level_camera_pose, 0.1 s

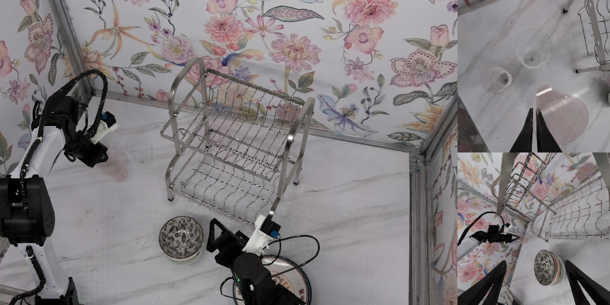R -5 972 494, -33 20 92, 61 79 5, 88. L -355 1058 765, 34 90 29, 77 -9 -64, 5. Camera 1204, 0 80 59, 100 0 0
R499743374467520592561579505088 L411764441534590529577491436005

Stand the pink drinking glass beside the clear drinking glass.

R502747371470525592574567505089 L410770443523596515579491440001
